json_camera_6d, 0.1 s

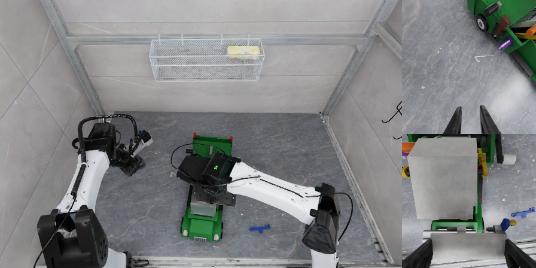R 42 200 760, 4 41 91, 99 10 -9, 83. L -217 105 841, 36 25 90, 73 53 -44, 24. Camera 899, 0 -63 -78
{"right": {"position": [0.042, 0.200, 0.760], "rotation": [0.130, -0.906, 0.404, 0.991, 0.103, -0.088], "gripper": 0.083}, "left": {"position": [-0.217, 0.105, 0.841], "rotation": [0.586, -0.810, -0.013, 0.726, 0.532, -0.435], "gripper": 0.024}}

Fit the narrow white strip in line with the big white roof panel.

{"right": {"position": [0.031, 0.205, 0.759], "rotation": [0.134, -0.909, 0.395, 0.991, 0.113, -0.077], "gripper": 0.042}, "left": {"position": [-0.217, 0.105, 0.841], "rotation": [0.586, -0.810, -0.013, 0.726, 0.532, -0.436], "gripper": 0.024}}
